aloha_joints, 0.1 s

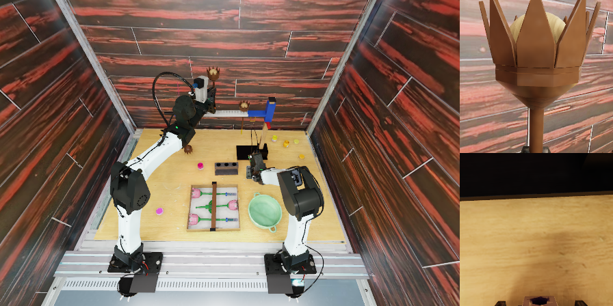R joints 17 111 57 1 11 15, 441 -198 16, 62 -1 -78, -1 -100 1, 43. L joints -27 119 112 20 1 0, 564 14 433, 86 -46 22, -47 -88 0, 7. Camera -112 -47 859, 63 -2 -78, 0 -100 2
[-0.470, 2.074, 1.949, 0.347, 0.022, -0.004, 0.08, 0.305, 1.931, 0.999, 0.022, 0.198, 0.254, 0.48]

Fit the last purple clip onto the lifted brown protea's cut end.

[-0.472, 2.056, 1.956, 0.348, 0.025, -0.009, 0.00, 0.305, 1.931, 0.999, 0.022, 0.197, 0.254, 0.44]
